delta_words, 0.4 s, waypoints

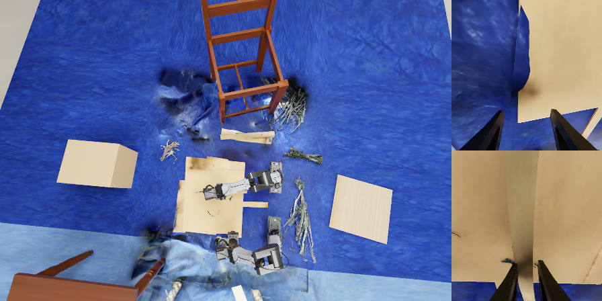R -28 1329 9, -2 100 0, 3 0 100, 27. L 48 1363 -281, 0 98 20, 3 -20 98, 64. Camera 1403, 0 98 21, 100 0 0

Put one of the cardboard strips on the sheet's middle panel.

R left 18 down 18 near 46 tipright 2 close 12 L right 0 close 1
